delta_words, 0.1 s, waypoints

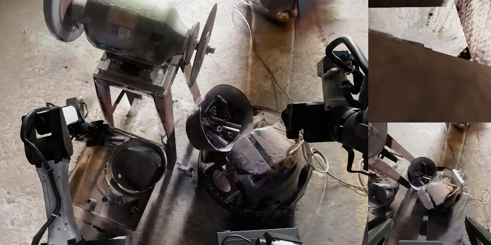R 256 499 193, -4 86 51, 100 1 7, 92. L -266 1083 299, 51 86 -5, 5 3 100, 40. Camera 1099, 2 94 33, 100 -2 0

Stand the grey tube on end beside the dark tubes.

R right 0 tipaway 0 L down 1 away 3 tipaway 1 tipleft 1 close 1
